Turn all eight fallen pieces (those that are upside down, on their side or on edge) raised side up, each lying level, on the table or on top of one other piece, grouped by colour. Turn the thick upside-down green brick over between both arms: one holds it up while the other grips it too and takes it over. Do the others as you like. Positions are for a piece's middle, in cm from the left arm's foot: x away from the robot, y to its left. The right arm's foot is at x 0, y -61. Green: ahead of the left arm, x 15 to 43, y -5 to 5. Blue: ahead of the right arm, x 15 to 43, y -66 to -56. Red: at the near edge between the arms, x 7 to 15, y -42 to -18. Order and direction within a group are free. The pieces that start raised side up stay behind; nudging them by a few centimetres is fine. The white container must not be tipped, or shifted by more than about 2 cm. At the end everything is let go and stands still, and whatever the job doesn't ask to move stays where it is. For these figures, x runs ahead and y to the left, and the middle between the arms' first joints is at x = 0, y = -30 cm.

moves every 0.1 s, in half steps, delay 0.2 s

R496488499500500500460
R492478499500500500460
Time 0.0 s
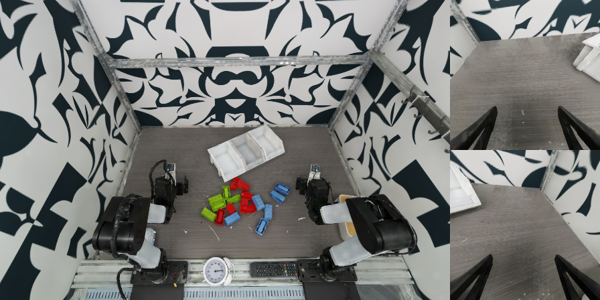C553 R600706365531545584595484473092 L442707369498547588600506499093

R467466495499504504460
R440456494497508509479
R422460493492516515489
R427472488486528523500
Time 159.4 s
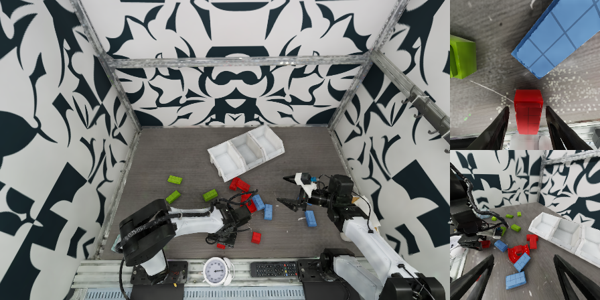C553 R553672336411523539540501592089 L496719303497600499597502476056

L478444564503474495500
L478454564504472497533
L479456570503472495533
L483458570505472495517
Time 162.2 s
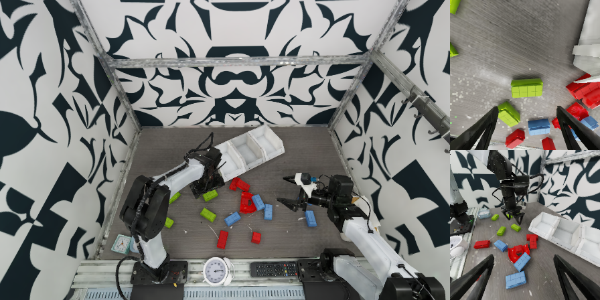C553 R553672336411524539540501592089 L482707349503600507588494547089

L505494507
L503494506
L503496504
hold
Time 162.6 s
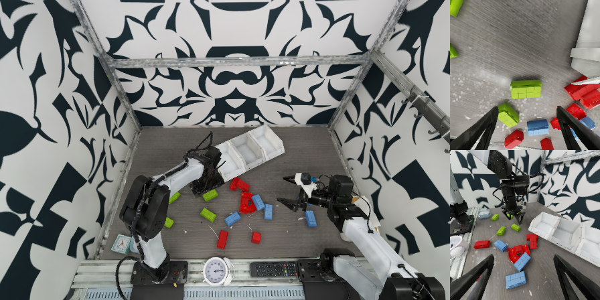C553 R553672336411524539540501592089 L482706350504600508588493547089

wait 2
L502512500496502503500
L502526500494500503500
L502546500491500506500
L499560496487500506500
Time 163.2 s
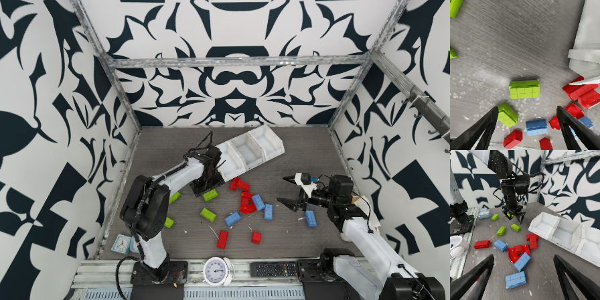C553 R553672336411524539540501592089 L482707350504600508588493547089

L500558498489500506500
L500552498491500506500
L500534500
L500524500
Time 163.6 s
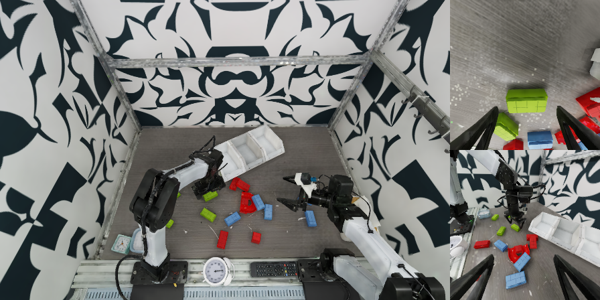C553 R553672336411524539540501592089 L482716350501600501588499548089

L500514498
L497510494
L496508490496500503488
L494508489494500503488
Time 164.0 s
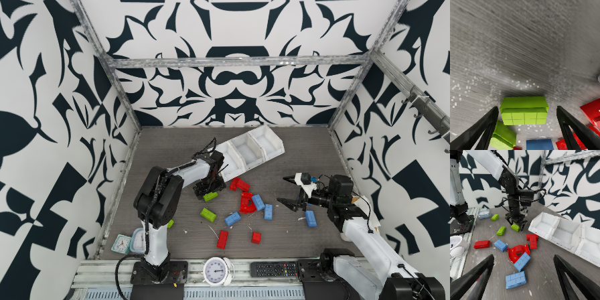C553 R553672336411524539540501592089 L483719351501600501588499548089

L494508489494500503493
L494508489
L496504490
L497504492
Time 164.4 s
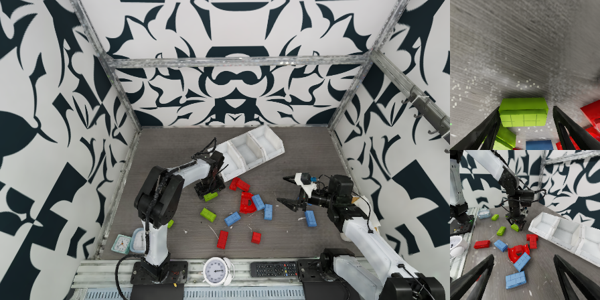C553 R553672336411524539540501592089 L483719351500600501588499548078

L497504492498500502477
L497504494498500502477
L497504494498500500488
L495504495498500500492
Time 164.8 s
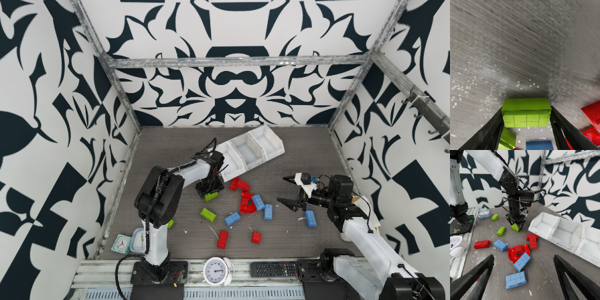C553 R553672336411524539540501592089 L483719351500600501588499548065

L497504494498500502492
L497504494498500502492
L497502494
L495504495
L499494492498504500490
L504486487498510500490
L514484477498514500490
L525480467498518500490
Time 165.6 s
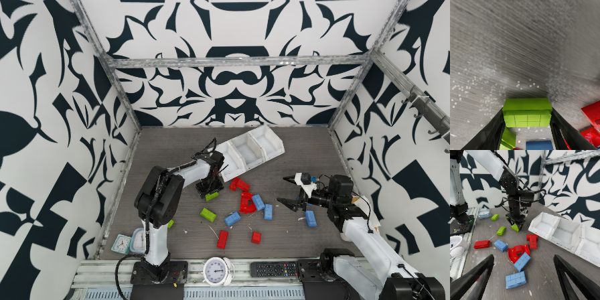C553 R553672336411524539540501592089 L483719351500600501588499548063

L530486463498518500490
L529492467500514500490
L519496479502508500490
L512502488
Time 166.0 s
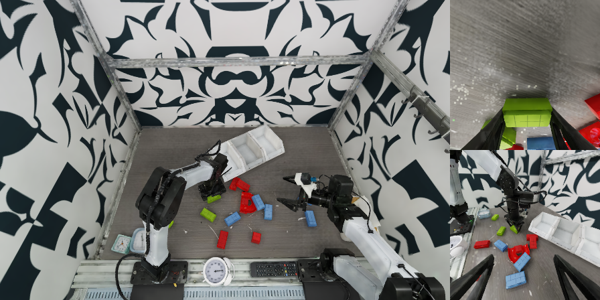C553 R553672336411524539540501592089 L486719348499600499590501543063

L507502493
L507500495
L507500495500504498523
L505500493500502498523
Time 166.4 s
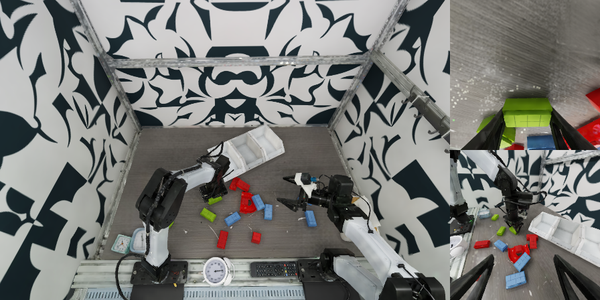C553 R553672336411524539540501592089 L487719346499600500591501542063

L507500495502502498515
L511496502
L511492506
L508492509
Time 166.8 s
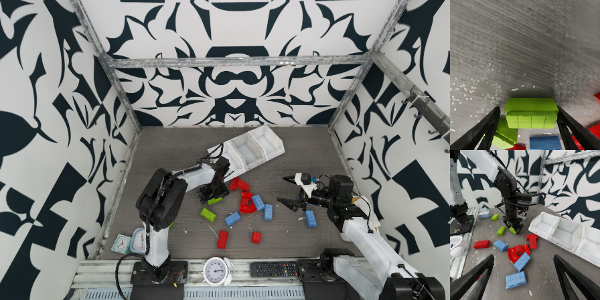C553 R553672336411524539540501592089 L487720345498600498591502541084

L506492509
L505492507
L503482506
L503472506
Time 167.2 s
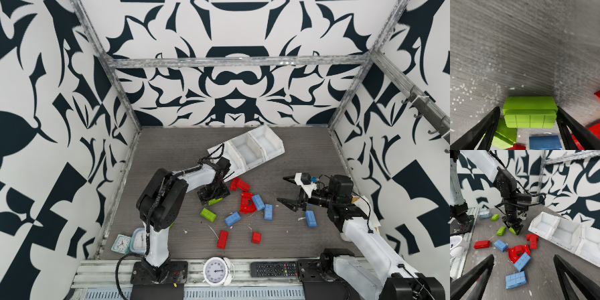C553 R553672336411524539540501592089 L487720344499600498591502541084

L503448504
L503426506
L500396502
L497380494
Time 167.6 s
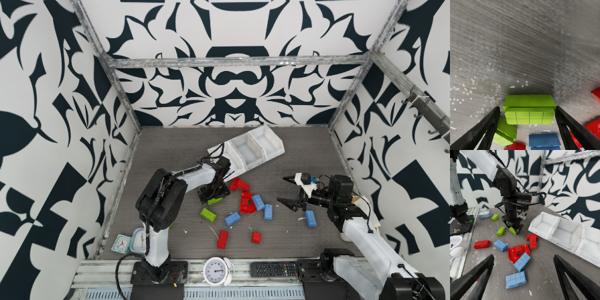C553 R553672336411524539540501592089 L487718345499600499591501541084

L491384485
L486394478
L484420474495500505500
L486438474493500505500
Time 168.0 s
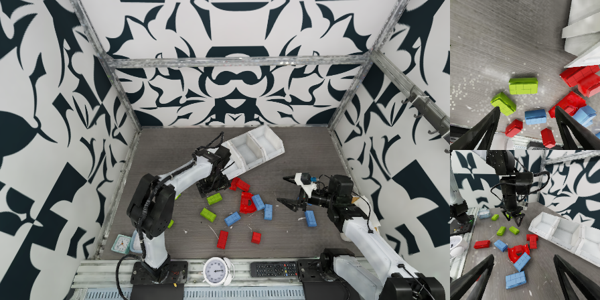C553 R553672336411524539540501592089 L488702346502600502591497541084

L488460480495500505500
L492474487
L495480493
L498482498
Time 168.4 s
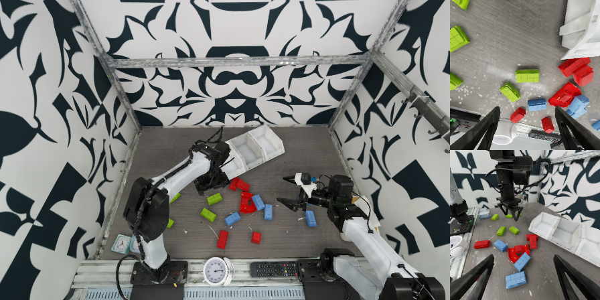C553 R553672336411524539540501592089 L487694344500600500591500541084

L500482500
L500482502
L500484502
L500488502
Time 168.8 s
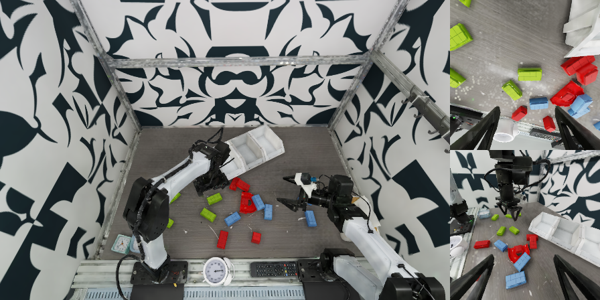C553 R553672336411524539540501592089 L487694343499600498591502541084

L500494500
hold
hold
hold
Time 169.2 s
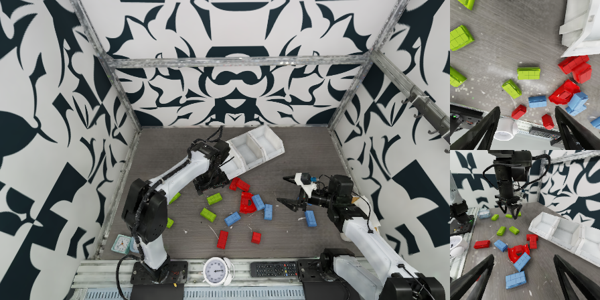C553 R553672336411524539540501592089 L487692343500600500591500541084

hold
hold
hold
hold
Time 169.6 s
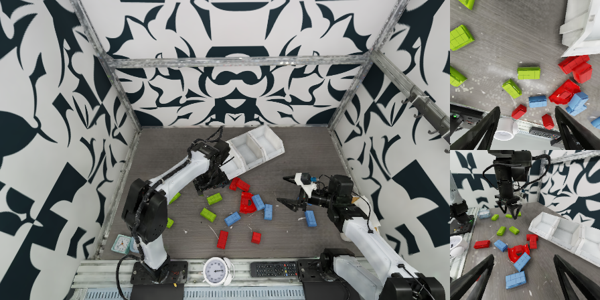C553 R553672336411524539540501592089 L487692343500600499591500541084

hold
hold
hold
hold
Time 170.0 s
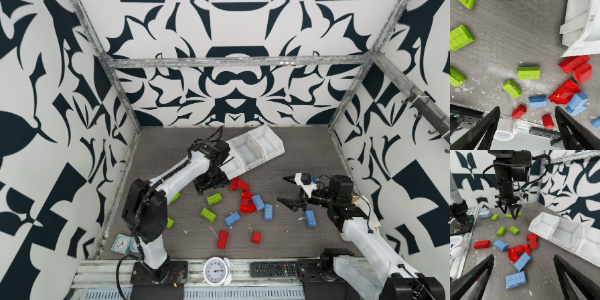C553 R553672336411524539540501592089 L487692343500600499591500541084

hold
hold
hold
hold
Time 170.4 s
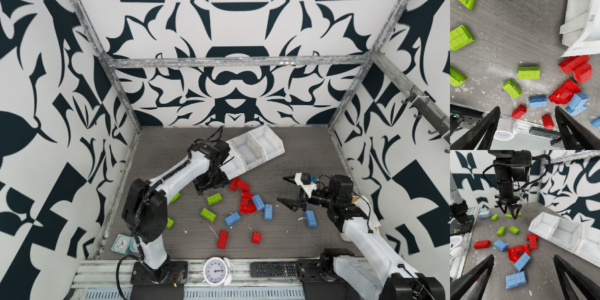C553 R553672336411524539540501592089 L487692343500600499591500541084

done
